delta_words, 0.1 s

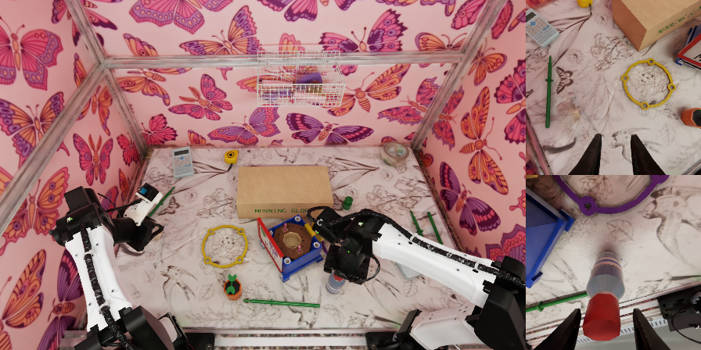R 198 766 280, 0 100 -2, 92 -1 -39, 51. L -291 662 375, 35 77 54, 84 0 -55, 28. Camera 880, -1 77 64, 100 1 0

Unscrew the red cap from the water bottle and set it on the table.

R left 1 away 4 tipaway 1 L right 0 tipaway 0 close 1
